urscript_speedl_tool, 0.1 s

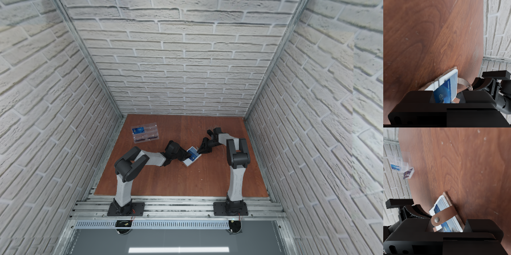R 78 898 480, -77 63 6, 63 77 -7, 19. L 13 904 458, 59 60 54, 45 -80 40, 13. Camera 935, 2 78 62, 100 -2 0

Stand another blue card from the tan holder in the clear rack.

speedl(in_tool([0.000, 0.000, 0.000, 0.00, 0.00, 0.00]), a=5) # right
rq_move(187) # right
speedl(in_tool([-0.001, -0.023, -0.021, 0.04, -0.01, -0.02]), a=5) # left
rq_move(207) # left
